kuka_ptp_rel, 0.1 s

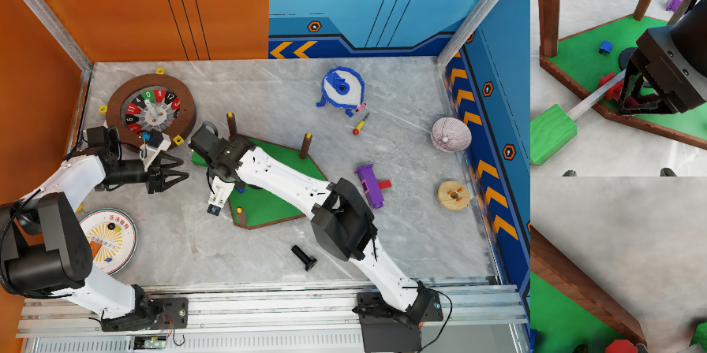R joints 52 142 124 -57 5 -108, 345 113 35, 23 15 -96, 32 92 22, 25. L joints 11 105 60 -40 63 63, 341 223 102, 22 -87 -45, -87 -39 32, 46. Camera 33 21 837, 36 -1 -93, -3 -100 0

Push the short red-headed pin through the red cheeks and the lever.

R: PTP_REL {A1 -0.11, A2 -0.03, A3 -0.11, A4 0.08, A5 -0.04, A6 -0.09}
R: GRIP(24.5)
L: GRIP(45.7)
